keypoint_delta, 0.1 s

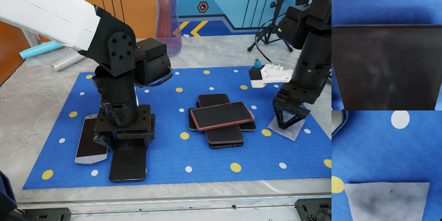R 288 346 340, 4 100 -4, 66 0 75, 93. L -90 363 267, -1 100 -2, 100 2 4, 72. Camera 392, -2 70 72, 100 3 0

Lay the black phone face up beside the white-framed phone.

R500500500497500497503500503 L502506502492499502514501505
